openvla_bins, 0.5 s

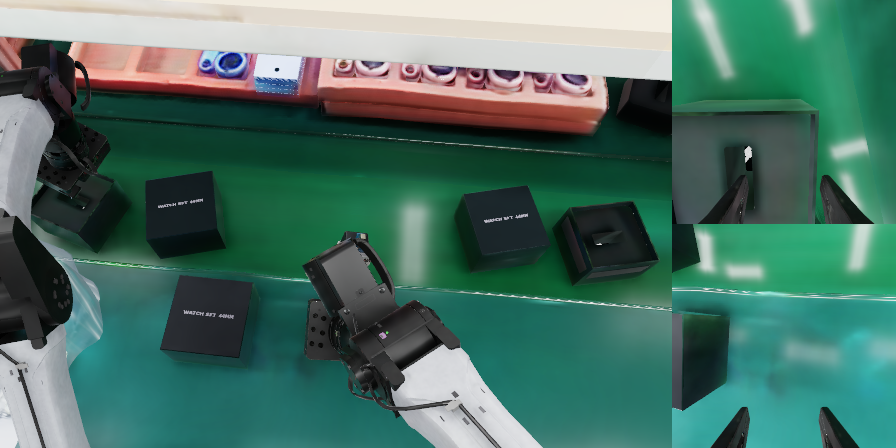R -2 134 671, -24 12 96, 97 11 23, 51. L -412 -74 830, -24 33 91, 40 -82 40, 53. Camera 769, 0 -46 -89

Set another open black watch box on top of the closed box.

128 128 128 128 128 128 140 128 130 129 127 128 128 129
